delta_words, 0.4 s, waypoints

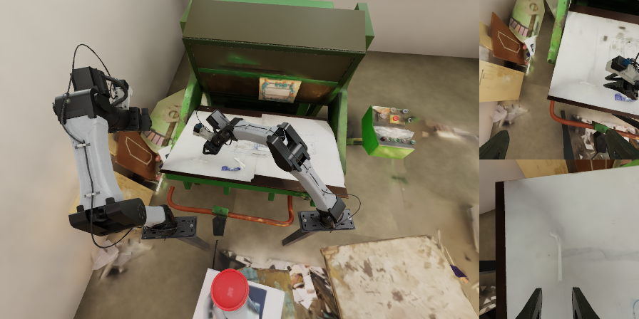R -166 842 485, -63 78 -3, 31 29 91, 29. L -345 542 412, -2 88 48, 100 0 5, 92. Camera 1021, -1 89 46, 100 1 0

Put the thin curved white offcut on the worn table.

R left 21 down 69 near 10 tipnear 2 ccw 1 tipright 2 open 1 L right 0 tipaway 0
